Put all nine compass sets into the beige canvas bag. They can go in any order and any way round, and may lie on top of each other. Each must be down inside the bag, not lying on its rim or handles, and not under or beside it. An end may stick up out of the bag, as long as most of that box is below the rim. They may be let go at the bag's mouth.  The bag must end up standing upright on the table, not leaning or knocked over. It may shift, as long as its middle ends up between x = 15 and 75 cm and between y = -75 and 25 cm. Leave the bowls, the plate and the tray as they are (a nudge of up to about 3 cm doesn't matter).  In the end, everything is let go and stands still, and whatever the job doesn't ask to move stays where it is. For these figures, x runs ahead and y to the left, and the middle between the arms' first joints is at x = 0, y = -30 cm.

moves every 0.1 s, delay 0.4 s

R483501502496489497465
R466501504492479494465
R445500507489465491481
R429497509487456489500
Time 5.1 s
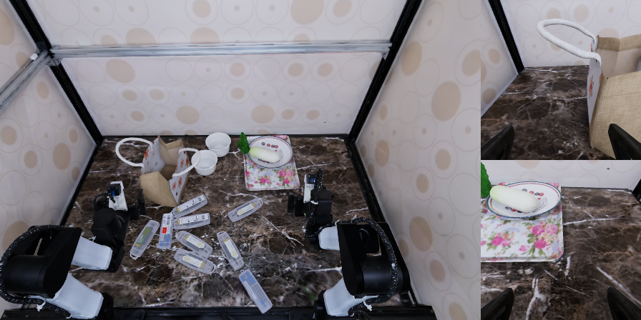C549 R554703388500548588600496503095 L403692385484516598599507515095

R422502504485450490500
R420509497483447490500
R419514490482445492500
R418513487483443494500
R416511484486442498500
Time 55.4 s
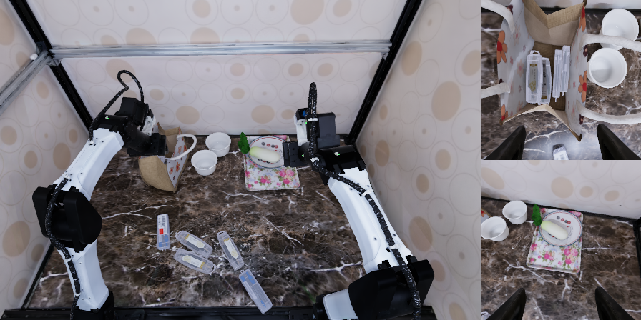C549 R539645389488566574598497518071 L428673406512590542599486501072

L506553436472490505500
L509548442475497509500
L508539455480501510500
L505535464483503511500
L499524475488501509500
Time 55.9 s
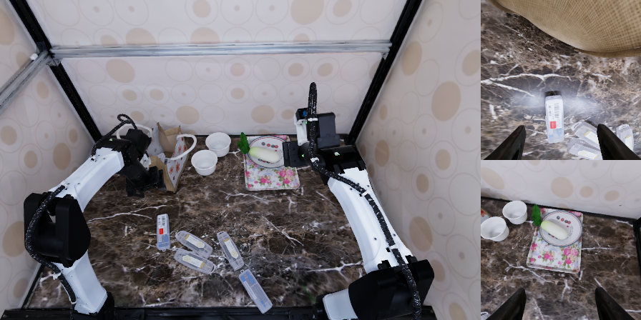C549 R539645389488566574598497518071 L428696378511599504596488526072

L496514482491500507500
L494506487494498505500
L495504488495498504500
L495504488495498504500
L495504488495499504500
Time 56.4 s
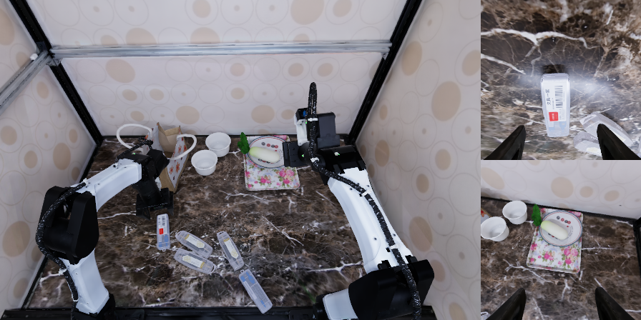C549 R539645389488566574598497518071 L432706368504599489597499522072

L496504489495499503500
L497503491496499502500
L499503494497500501500
L499502496
hold
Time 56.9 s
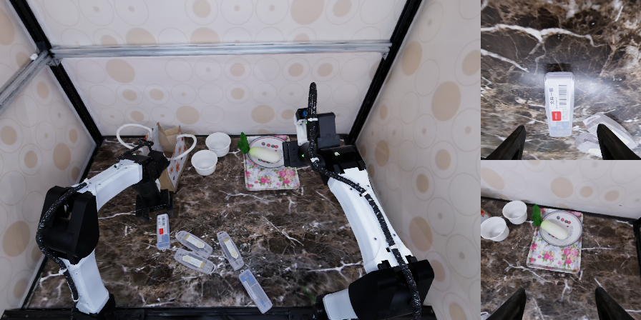C549 R539645389488566574598497518071 L431707367501599488597502523072

hold
hold
hold
L502511499
L503523498500499499500
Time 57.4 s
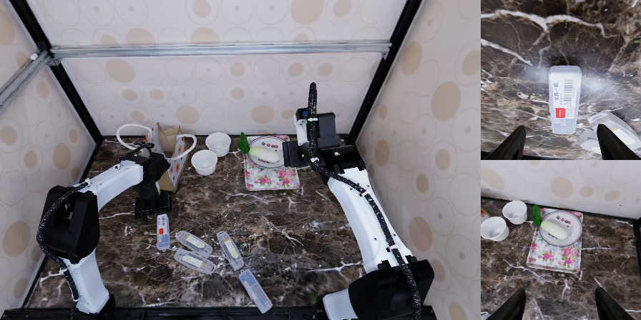C549 R539645389488566574598497518071 L430707365500599485597503524072

L504529499
L505529504
L506520509504499498500
L506514510505499498500
L505509510505499498490
L504506508504499498490
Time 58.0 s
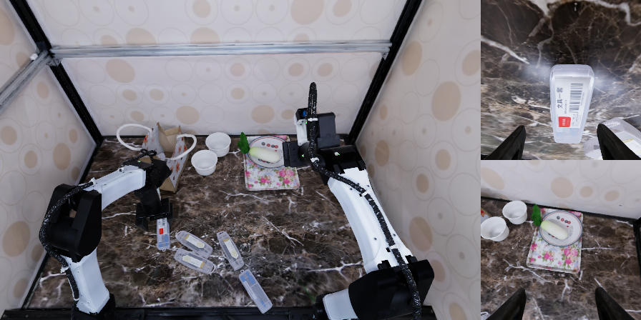C549 R539645389488566574598497518071 L430715362499598481597506524072

L504504507503499498494
L504502506
L503501505
L503501504
L503501504
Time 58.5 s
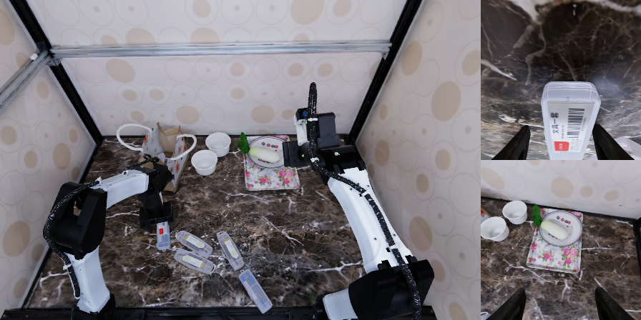C549 R539645389488566574598497518071 L431719363499599483597505524063

L503501503
L502500502
hold
hold
hold
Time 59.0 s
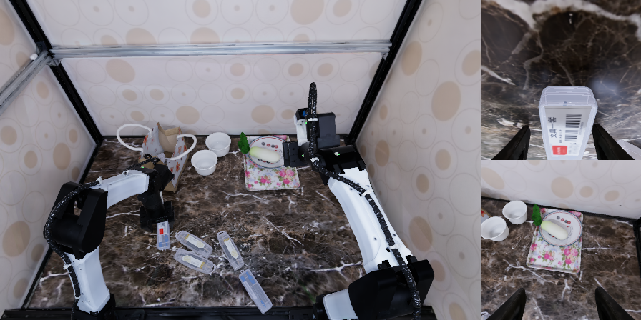C549 R539645389488566574598497518071 L431720364500599485597504524063

L501500500500500500460
L501500500500500500460
L500499500500500500472
L500499500500501500477
L499482503501500500477
